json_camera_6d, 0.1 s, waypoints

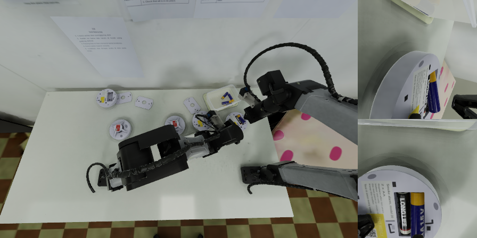R 308 -8 593, -11 28 95, 91 -36 21, 0. L 256 26 609, 66 -36 66, 41 -57 -72, 0. Camera 627, 1 -34 -94
{"right": {"position": [0.308, -0.008, 0.593], "rotation": [-0.408, -0.887, 0.218, 0.907, -0.364, 0.213], "gripper": 0.000}, "left": {"position": [0.256, 0.026, 0.609], "rotation": [-0.629, -0.743, 0.229, 0.405, -0.565, -0.719], "gripper": 0.000}}

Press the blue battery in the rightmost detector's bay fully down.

{"right": {"position": [0.308, -0.004, 0.594], "rotation": [-0.419, -0.883, 0.210, 0.901, -0.377, 0.213], "gripper": 0.000}, "left": {"position": [0.244, 0.037, 0.634], "rotation": [-0.623, -0.756, 0.201, 0.481, -0.573, -0.663], "gripper": 0.000}}
